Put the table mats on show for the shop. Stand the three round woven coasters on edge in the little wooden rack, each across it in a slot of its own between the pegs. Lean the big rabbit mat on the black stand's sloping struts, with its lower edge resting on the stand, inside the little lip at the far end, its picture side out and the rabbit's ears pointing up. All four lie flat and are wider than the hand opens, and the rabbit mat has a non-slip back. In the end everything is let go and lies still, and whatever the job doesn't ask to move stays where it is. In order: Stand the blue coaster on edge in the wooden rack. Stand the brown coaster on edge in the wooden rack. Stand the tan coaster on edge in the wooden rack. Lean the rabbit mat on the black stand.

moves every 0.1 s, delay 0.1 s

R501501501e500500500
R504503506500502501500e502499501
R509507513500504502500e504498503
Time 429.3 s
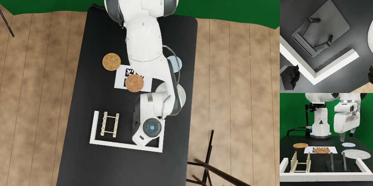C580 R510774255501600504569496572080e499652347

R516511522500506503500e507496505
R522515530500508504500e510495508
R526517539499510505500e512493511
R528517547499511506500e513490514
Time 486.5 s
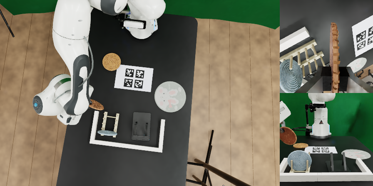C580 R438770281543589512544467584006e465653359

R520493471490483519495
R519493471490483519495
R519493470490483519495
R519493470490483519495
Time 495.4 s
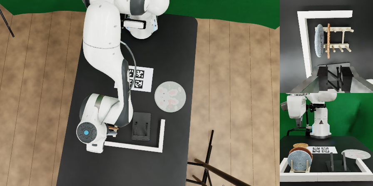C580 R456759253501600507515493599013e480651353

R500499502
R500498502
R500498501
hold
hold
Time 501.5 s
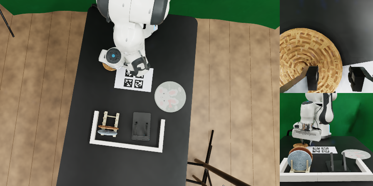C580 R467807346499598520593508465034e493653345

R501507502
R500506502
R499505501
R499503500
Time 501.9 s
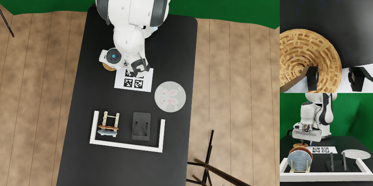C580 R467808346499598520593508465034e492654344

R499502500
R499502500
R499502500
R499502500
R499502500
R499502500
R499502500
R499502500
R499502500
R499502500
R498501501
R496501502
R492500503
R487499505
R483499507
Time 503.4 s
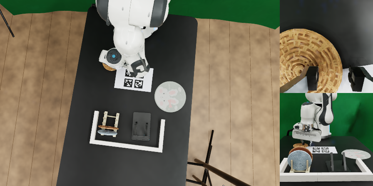C580 R467808346499598520594509466034e492655344

R480499508
R479499509
R480499508
R481499508
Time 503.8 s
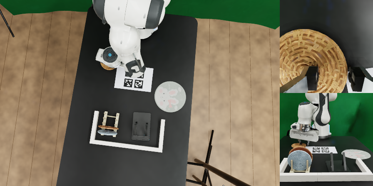C580 R462808348498598521593509465034e489655344

R481499508
R481499508e494501500
R480499508e494501500
R480499508
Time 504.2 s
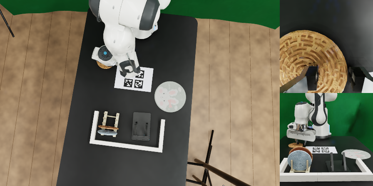C580 R456808350498598521593509466034e486655344

R482499507
R482499507
R482499508
R481499508
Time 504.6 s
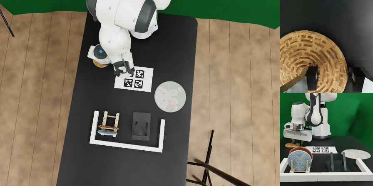C580 R451808352497598521594510466035e483656344

R481499508
R480499508
R479499508
R479499508
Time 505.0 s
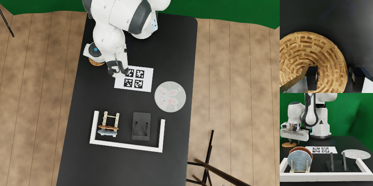C580 R445808355497598521593510465035e480657344

R479499508
R479499508
R479499508e494501502
R479498507e495501501
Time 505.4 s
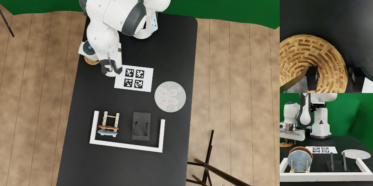C580 R438809358497598521593510465035e477658345

R479498507
R479498506
R480498506
R482498506
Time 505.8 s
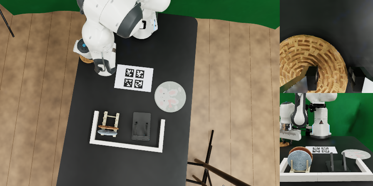C580 R432809360497598521593510466035e474659345

R483498506
R484498505
R485498505
R489497504
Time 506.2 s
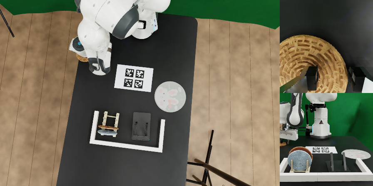C580 R427809362497598521593510465035e472660345

R491496503
R495488502
R497480500
R497474500496501493515
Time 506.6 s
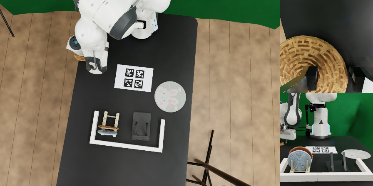C580 R423808364498598522593510466035e471660346

R498470497493503489515
R496471496488505483508
R493472497485506479500
R491473499483506477500
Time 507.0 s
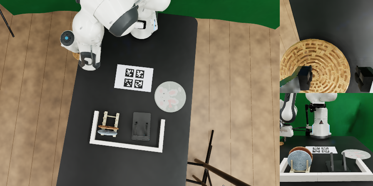C580 R420804366508598519593499464049e472657349

R487474502482505476500
R486475504482505476500
R485476504483504476500
R485479504484504476500
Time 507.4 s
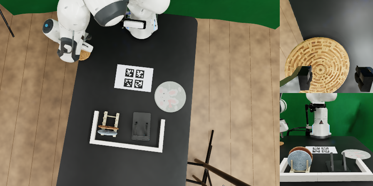C580 R416800367532595501587471461049e465654357

R484484505486503476500
R483492508488503476500
R482500509489502475500
R482505509489501474500
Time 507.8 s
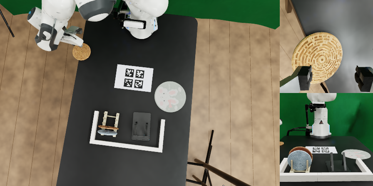C580 R410795369552584482576445464049e456657363

R481508509489501474500
R479508509489501474500
R478506509489502474500
R478505508488502474500
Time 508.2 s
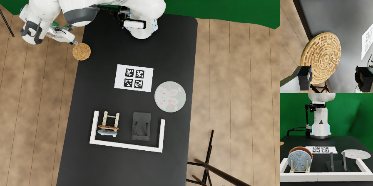C580 R405798372569565470558424471049e441670365

R478504507488502475500
R482508505488502475500
R486511503488502475500
R490515501488502475500
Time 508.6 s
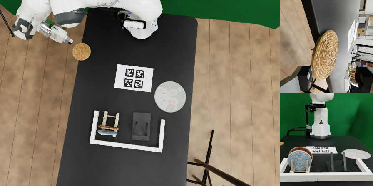C580 R400801374581541458537409482049e428687373

R492517500489502474500
R494517499490501475500
R495515498492501476500
R503508493496500482500
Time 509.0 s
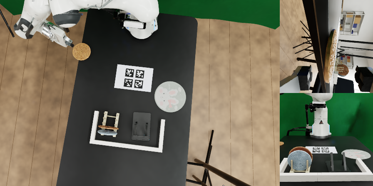C580 R400809375586515450515401497049e420706382

R508500490500498488500
R510492489503497492500
R509484487504497495500
R509480488505497496500
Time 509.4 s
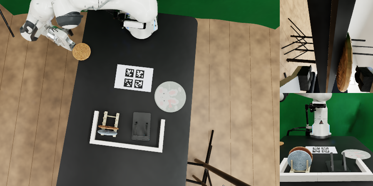C580 R403814373586502449505400503049e419717386

R510480490505497496500
R512480491506498496500
R513479491506498497500
R511479493506498498500
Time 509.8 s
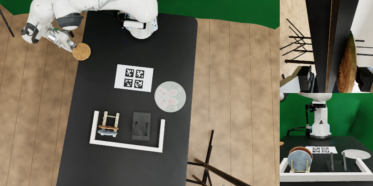C580 R405815371586501450503400504049e419717384

R510479493506498498500
R511479493505498499500
R509480494505498499500
R508481495505498499500
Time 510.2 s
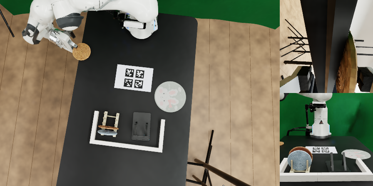C580 R407814370586500450502400503049e419715383

R506482496505498499500
R505482497505498499500
R504483497505498500500
R504484497505498500500
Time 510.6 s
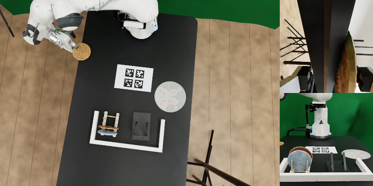C580 R407813369586500450502400503049e419714382

R503486499505499499500
R503490501504499499500
R503496504
R502501505
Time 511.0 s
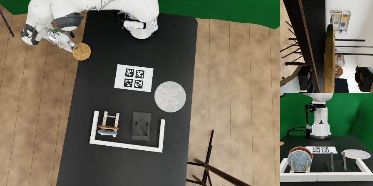C580 R408808368587502451502400500049e420709380

R502504504
R500504503
R499504502
R498503501
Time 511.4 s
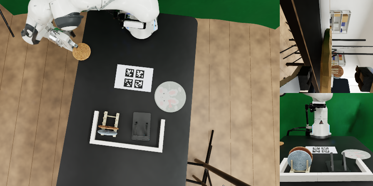C580 R409808368587502451502400498049e420708380

R498503501
R498503500
R498503500
R497503500
R497502500
R498501500
hold
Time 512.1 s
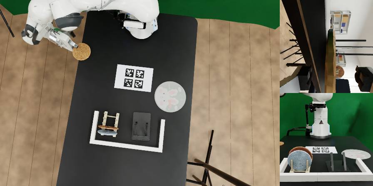C580 R408809369587503451502400498049e420709380

hold
hold
R500498500
hold
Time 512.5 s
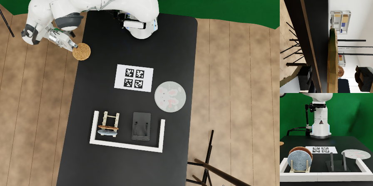C580 R408809369587502451502400499049e420709380

hold
hold
hold
hold
R500500500500500500460
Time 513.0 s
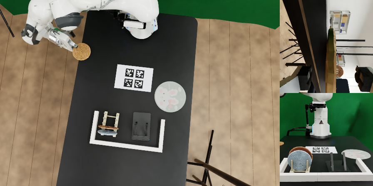C580 R408809369587502451502400499049e420709380

R500500500500500500460
R500500500500500500465
R500500500500500500485
R500500500500500500492
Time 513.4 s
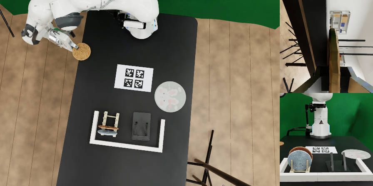C580 R408809369587502451501400499009e420709380

R500500500500500500492
R500500500500500500492
R500494500
R500489500
R501476498499498502492
R502464495498496504492
R505453489496492510492
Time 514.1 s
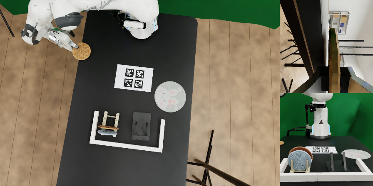C580 R408808369587501451501400500009e420709380

R510447483494488515492
R516445477493485518492
R521446473492484521492
R525453469491483522492
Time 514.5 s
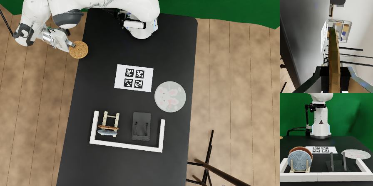C580 R407797367592506460509401506009e423698377

R528459467491484522492
R531467465491484521492
R533473463490484521492
R528481474492488515492
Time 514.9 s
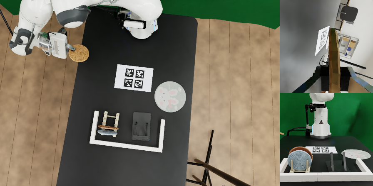C580 R411784355594524478529406519009e433679368

R527483474492488515492
R526483473492488516492
R521487480493491513492
R524483476493489515492
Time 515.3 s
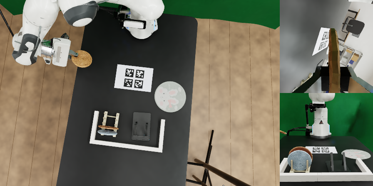C580 R416779346592536488538413530009e442669364

R525481472492487517492
R522485478493490514492
R524482474492488515492
R525481472491487516492
